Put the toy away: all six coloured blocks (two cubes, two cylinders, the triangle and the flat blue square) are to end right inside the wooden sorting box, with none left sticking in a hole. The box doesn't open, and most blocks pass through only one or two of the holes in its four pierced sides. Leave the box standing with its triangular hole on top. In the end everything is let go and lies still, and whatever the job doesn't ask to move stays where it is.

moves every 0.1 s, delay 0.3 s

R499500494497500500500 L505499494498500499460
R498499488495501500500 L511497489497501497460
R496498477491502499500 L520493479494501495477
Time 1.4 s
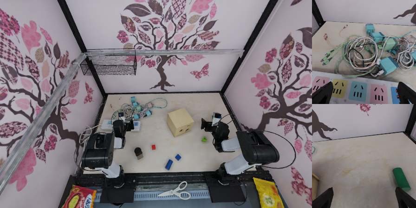C550 R594698379496528596599512500094 L439700380496542591600496507094

R494498470488502499500 L525489472493501494500
R495505468485503499500 L525492470491500494500
R494515466481503499500 L523499467488499495500
R491523464478502498500 L522505464485499495500
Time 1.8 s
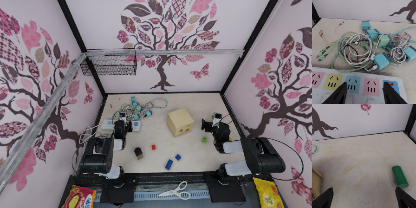C550 R592695376496530595599512500094 L444699376500544590600493504054

R489523463478501498500 L523505461484499496500
R494516474484502498500 L512505472487498498500
R490512479486499497500 L512503473488498499500
R483508481488496497500 L515499473488499499500
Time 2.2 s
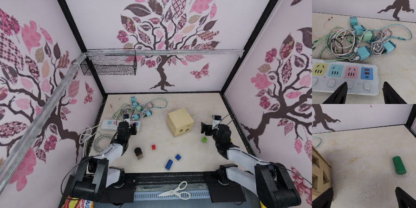C550 R588694366495541591599511500094 L454694367507550586599487499053

R475503480490493497500 L522490470490501499500
R472499482493492497500 L525485469491503499500
R472500485494492496500 L522487468490503500500
R471502487494492496500 L521491466489503502500
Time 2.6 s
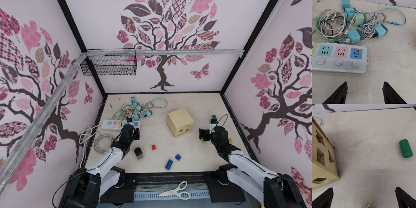C550 R583699358492554584600508505094 L462696358512560579599485497053

R470503492496492497500 L520491466489503503500
R469502497497492498500 L520490466490504504500
R468504500498492498500 L519489467491504504500
R466500504500493499500 L519490467493504505500
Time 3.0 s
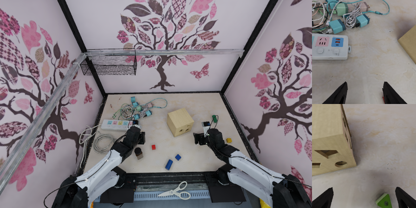C550 R573701352484559579598505516094 L471692349519566573598482490053

R464494507503493501500 L519491468494505506500
R463491510505493502500 L519492469495505506500
R469488511506495503500 L518497471496504507500
R475488511505497503500 L519502472498504507500
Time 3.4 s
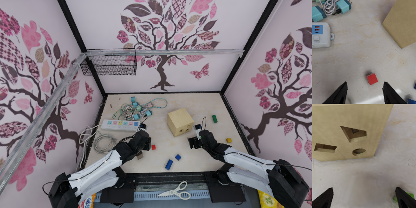C550 R564707348478568570596501529094 L482690337526573563596483480053

R480487511505498503500 L518505473499504507500
R485487510505499503500 L518508476500503507500
R490487509505500503500 L519508478502503506500
R493487509504501503500 L521510479503503505500
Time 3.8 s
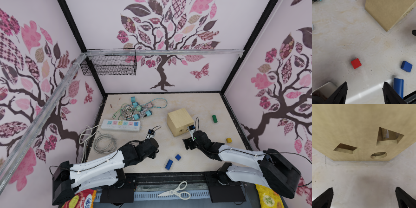C550 R554709347473569567593500538094 L493691324530579554593487466053

R494488508504501503500 L522510480504502504500
R494488508504501503500 L525510481505501502500
R494489508504501503500 L527508483506501501500
R495490507503501502500 L521502491506499499500
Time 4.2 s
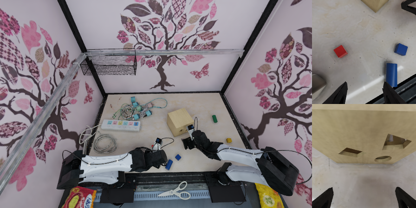C550 R553709348471568567592500539094 L500697313529583548590494457053

R497493505 L518500495506498498500
R498497502 L515500497506498498500
L515503495506499499500
L513503496505499500500
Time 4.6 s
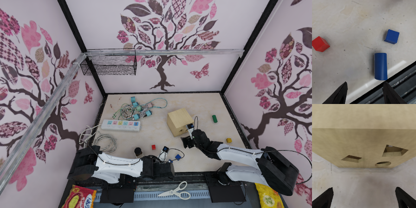C550 R551707350470566569592501539094 L507703306528584547588498452053

L511500498505498499500
L510498500505498499500
L507496503505498499500
L505497504505498500500
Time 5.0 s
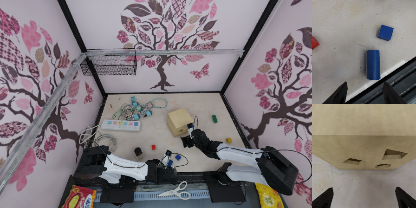C550 R551706350470565570592501538094 L511707302528583547587499450053

L504498504505498500500
L504500503505498500500
L504502503505499500500
L503500504505499500500
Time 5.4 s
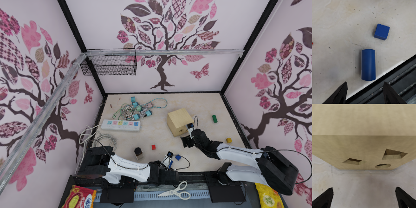C550 R551706350470565570592501538094 L512708301529583548587498450053

L501498505505498501500
L499498505505498502500
L497497506505498502500
L498496506505498502500
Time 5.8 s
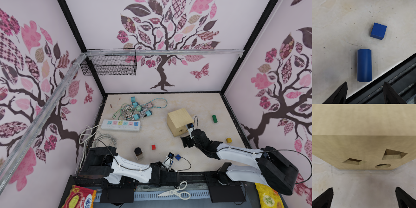C550 R551706350470565570592501538094 L514709300530582548587497450053

L498496506505498501500
L498496505504499501500
L498497503503499502500
L498498502
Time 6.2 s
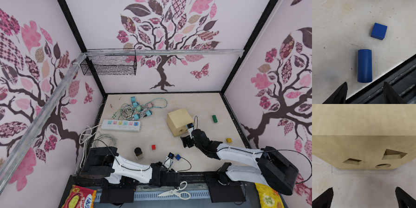C550 R551706350470565570592501538094 L514710301530582549587498451053

hold
L498501500
L498502500
hold
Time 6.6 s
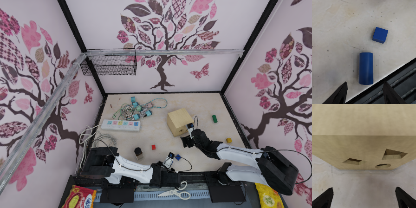C550 R551706350470565570592501538094 L514708302529581552587500451053

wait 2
R499500503 L501504500
R498500507 L501507500
R494500515 L503514501
R490498522501501501500 L505519502
R487495525 L505522503
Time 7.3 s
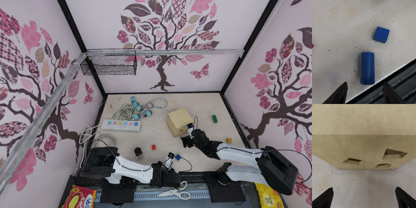C550 R551707350471566570592501538094 L514709302527581552587502452053

R486493525503501503500 L504522503
R485492521503503503500 L504516503
R484493518503506502500 L503512503
R484494517503510502500 L502507502
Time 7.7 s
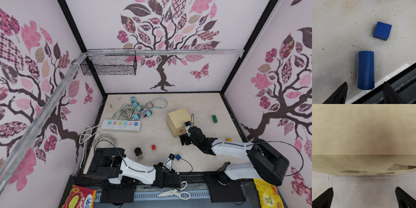C550 R549708355473568569593500536094 L515714302527581552587503452053

R484494516503512502500 L500505501
R485494517503515502500 L499504501
R487494517502516502500 L498504501
R489496517502516501500 L497505501
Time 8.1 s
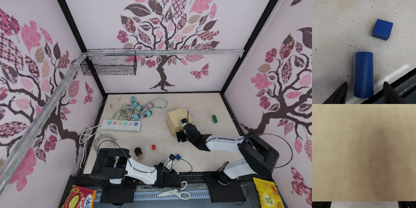C550 R543708360476567570595500532094 L516717302528580552588501452053

R491497517502517500500 L497505501
R493498517501517500500 L497504501
R494499517501517500500 L499503500
R496499516501516499500
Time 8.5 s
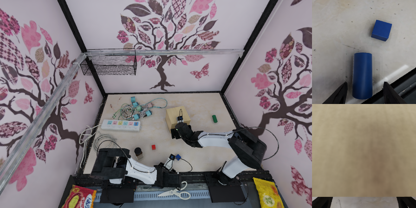C550 R536707365484566573598501521094 L516717302528580553588501452053

R498500514501515499500 L500501498
R501501511501513498500 L500501498
R503501509501511498500 L499501498
R503501507500509498500
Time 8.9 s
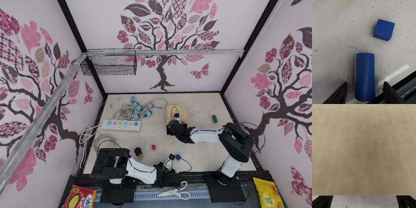C550 R532707369492566575600502509094 L516718303528580553587501451053

R502501507500509498500
R501500508501508498500
R501500507501508498500
R502501507501507497500
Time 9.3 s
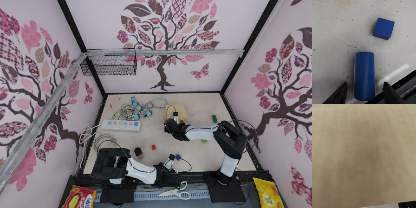C550 R529707373500566576600502498094 L516718303528581552587501451053

R504501505500505497500
R505501503501504497500
R506501501501503497500
R506501501501503497500
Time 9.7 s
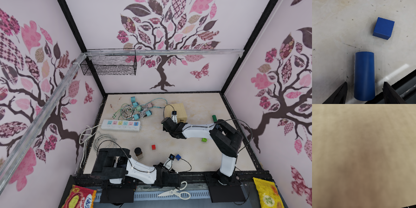C550 R528707375504565576600502493094 L516718302528581552587501451053

R506501501500502497500
R506501500500502497500
R505501500
R505502500
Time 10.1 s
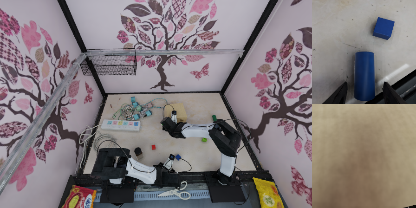C550 R528706376505565576600502491094 L516718302528581552587501451053

R503501500
R502501500
hold
hold
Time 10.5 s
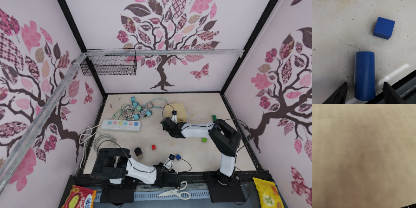C550 R529707376507565576600500490094 L516718302528581552587501451053

hold
R500500495 L500500501500500499460
R500500490 L500500501500500499460
R502500480500498500500 L501499500500500499466
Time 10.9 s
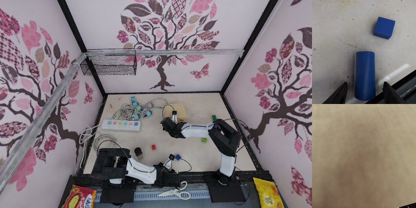C550 R529707376508565576599500490094 L515718302528581552587501451053

R503499471500496500500 L502499500500500499473
R510496470499490499465 L502499500500500499474
R513487477500486500465 L502499500500500499473
R515482488502480501481 L502499500
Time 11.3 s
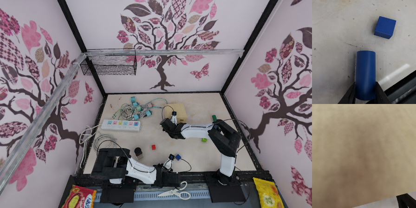C550 R529708373508565575600499491094 L515718303528581552587501451028

R512483493503474501500
R514486498504471500500
R512486500506468500500
R509483502509467501500
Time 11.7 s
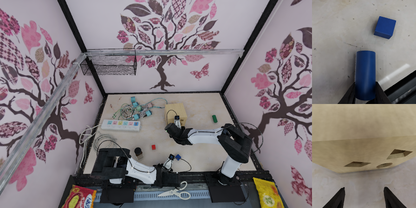C550 R535707365502566575600495502060 L515718303528581552587501451028

R507481503512466501500
R505479504516466501500
R504478505519466500500
R503477506521467500500
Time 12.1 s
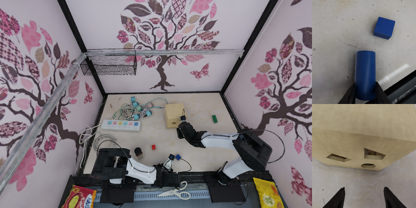C550 R546705365487565575597492523060 L516718302528581552587501451028

R501475507523467500500
R499472507526468499500
R498471506528468498500
R497470506529469497500
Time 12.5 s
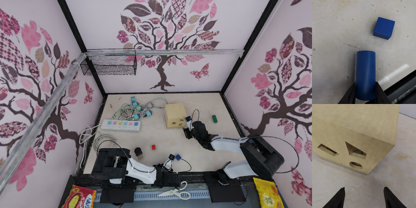C550 R553705367474559576590487541060 L516718302529581552587501451028

R497472505529470496500
R496475504529471495500
R495476502530471494500
R493476502531471493500
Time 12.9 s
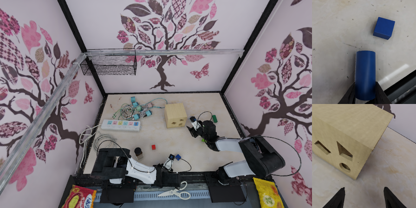C550 R560702371458546579579474556060 L516718302529581552587501451028

R493475501531472493500
R492474500532472492500
R492472501533473492500
R490471503534473491500
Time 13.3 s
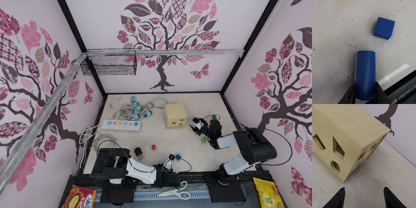C550 R564701375447534577565459563060 L516718302529581552587501451028

R489472503534474491500
R489475501533474490500
R489478500532475490500
R488480498531475490500
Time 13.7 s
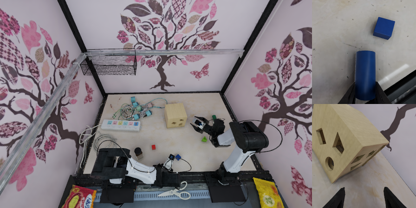C550 R566699379435523573550441563060 L516718302529581552587501451028

R488483497530476490500
R487486496529476490500
R487489496528477490500
R486491496528477490500
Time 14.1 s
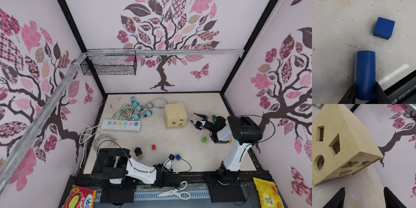C550 R565696383426513566536425555060 L516718302529581552587501451028

R485493495527477490500
R485495494526477491500
R485496493524478492500
R487498491519482493500
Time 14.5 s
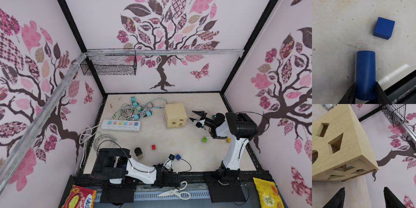C550 R563694388415505553519410539060 L516718302529581552587501451028

R488499489517484494500
R489500489515485495500
R488503491513485496500
R489504491510486496500
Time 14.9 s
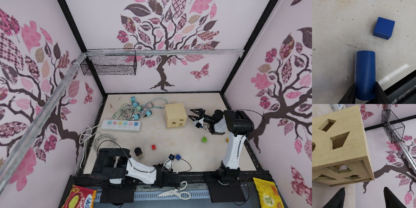C550 R560692390409502541507402521060 L516718302529581552587501451028

R488503490509487496500
R489502489509487497500
R491503489506489498500
R493505488503491498500
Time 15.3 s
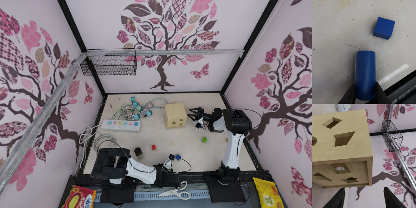C550 R558692392406501533502400510060 L516718302529581552587501451028

R494504487502493499500
R495503488501493499500
R495502488501494499500
R495502488501494499500
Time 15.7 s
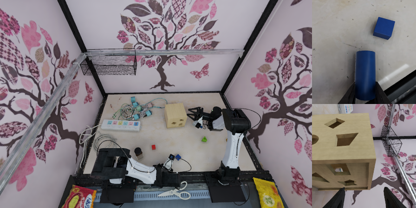C550 R557692392404501529500400504060 L516718302529581552587501451028

R496501490500495500500
R497500492500496500500
R499500495
R499500497
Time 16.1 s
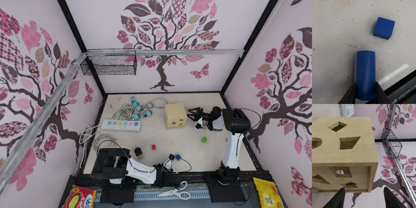C550 R556692391403501526499400503060 L516718302529581552587501451028

hold
hold
hold
hold
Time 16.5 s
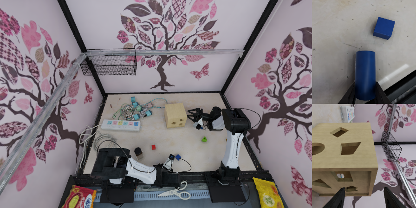C550 R556693389403501523499400503060 L516718302529581552587501451028

hold
R499499500 L500495500
R497500500 L500491500
R493501501 L500477500501502500490
R490501501500499500500 L500466500501504500490
R490501502 L501460500503508499490
R493501503 L499463500504510500490
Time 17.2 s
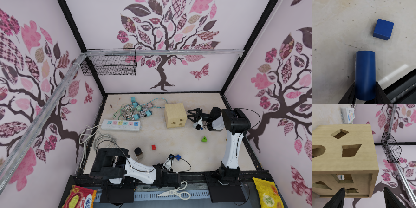C550 R555693388403501522499400503060 L515717302529580552587500451028

R495502505 L496472500504511502490
R497502505 L496479500504510503490
R498501505 L498485500503508503490
R497501505 L501486499503507502490
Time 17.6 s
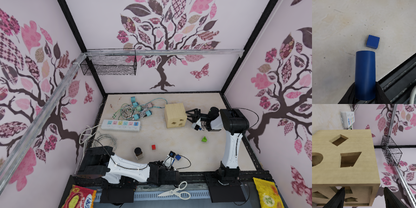C550 R552693387402501519499400503060 L517704302537577551584496446028

R497502504 L502488499502506502490
R497502504 L502487499502506501490
R497502503 L503487500502505500490
R498502503 L503487500502505500490
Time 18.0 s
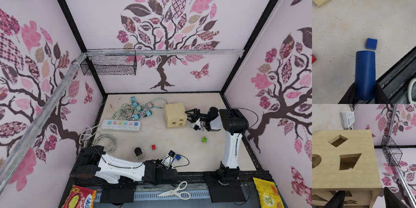C550 R550693387402501520499400503060 L515699303540576551580498440028

R498502503 L504489500502505500490
R498502502 L504492499501504500490
R498502502 L504494499
R499502502 L504496499
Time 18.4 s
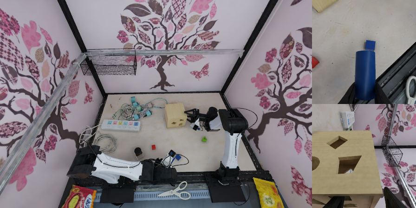C550 R549693387402501520499400503060 L515696303542576550578499437028

R499501502 L504496500
R500501502 L504496500
L504496500
L504496499
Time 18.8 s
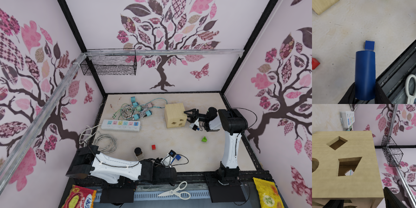C550 R548693387402502520499400503060 L515695302542575550576500436028

L503497500
hold
hold
hold
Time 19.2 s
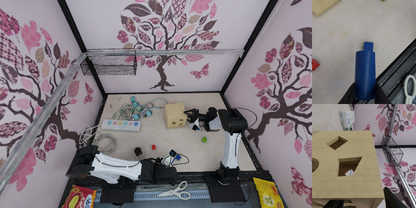C550 R548693387402502520499400503060 L516694302543575550576499435028

hold
hold
hold
R500501500500500500460
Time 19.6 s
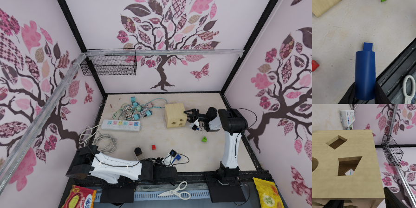C550 R548693388402502521499400503060 L516694302544575550576499435028

R500501500500500500460
R500501500500500500460
R500501499499500500461
R500501499499500500461
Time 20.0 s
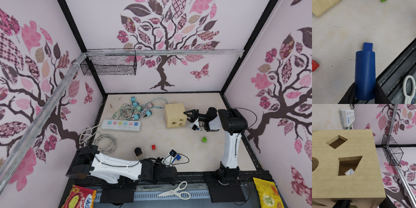C550 R548693388402502522499400503041 L516694302544575550576499435028

R500501499499500500461
hold
hold
hold
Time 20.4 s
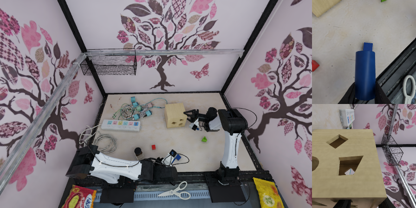C550 R548693388402501522499400502040 L516694302544575550576499435028

hold
R500496499
R499492500
R497481500497500500490
R495470501494501501490
R493464502488502501490
R492459505485503502490
R492459507483504503490
R493461509482505503490
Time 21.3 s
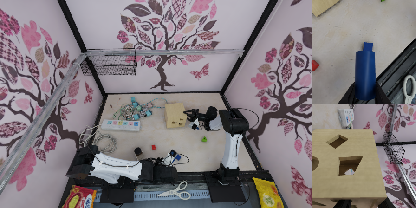C550 R548692388403503523499400507040 L516694302543575550576499435028

R494463511481506503490
R495463512481506503490
R495465512480506504490
R495466511480505504490
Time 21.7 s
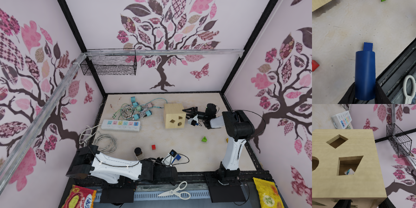C550 R545687388404508526501406534040 L516694302543575550576499435028

R494468509480505505490
R494470507479505505490
R494472506478505505490
R495474505478504506490
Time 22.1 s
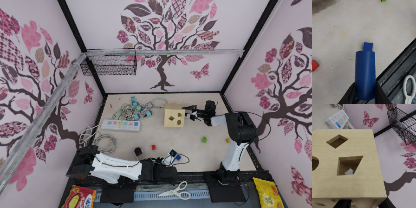C550 R544685390406515530505418557040 L516694302543575550576499435028

R495477504478504506490
R495478503478504506490
R495481502478504506490
R495484501478504506490
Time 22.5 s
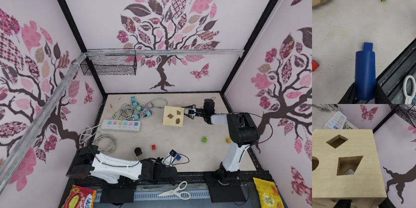C550 R543686391408521532512437577040 L516694302543575550576499435028

R495487500479504506490
R495490499479504506490
R495493499479504507490
R495498499479504507490
